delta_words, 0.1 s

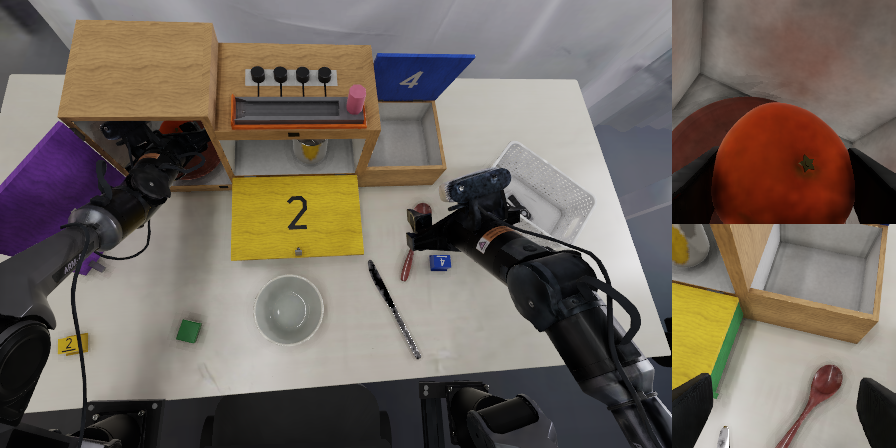R 206 497 182, -18 77 62, 96 0 28, 82. L -247 602 355, -6 60 80, 89 -33 31, 67. Camera 707, 8 95 30, 100 -9 0

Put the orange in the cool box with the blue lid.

R left 7 down 1 near 1 tipaway 1 cw 1 tipleft 2 open 18 L right 1 down 1 near 11 tipnear 1 cw 1 close 5
